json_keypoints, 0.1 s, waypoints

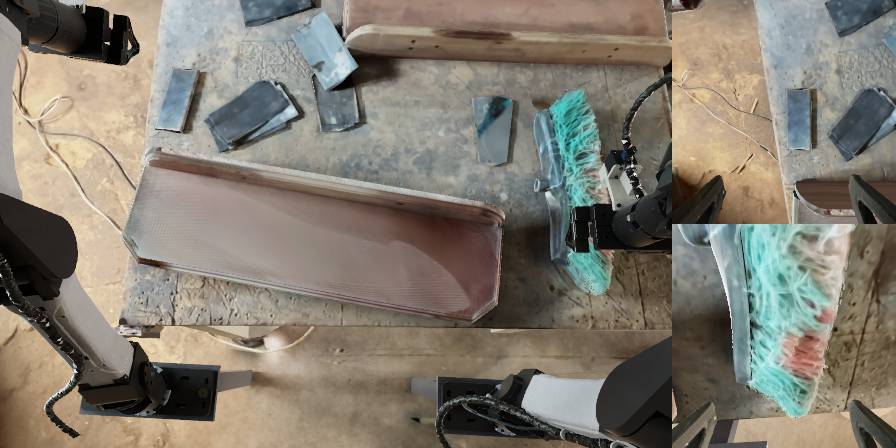R 254 -409 95, 3 -5 -100, 2 -100 5, 93. L 481 346 212, 44 -6 -90, -11 -99 1, 89. Camera 52 -12 808, 28 1 -96, 5 -100 0
{"right": {"points": [249.7, -402.5, 215.3, 252.6, -352.0, 92.6, 254.5, -465.0, 98.3]}, "left": {"points": [428.1, 353.0, 319.2, 474.8, 292.1, 212.2, 486.9, 399.9, 211.1]}}

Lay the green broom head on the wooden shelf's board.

{"right": {"points": [245.2, -400.0, 205.2, 243.3, -343.1, 85.5, 245.5, -455.9, 85.0]}, "left": {"points": [428.7, 353.3, 319.1, 474.9, 292.2, 212.0, 487.2, 399.8, 210.7]}}
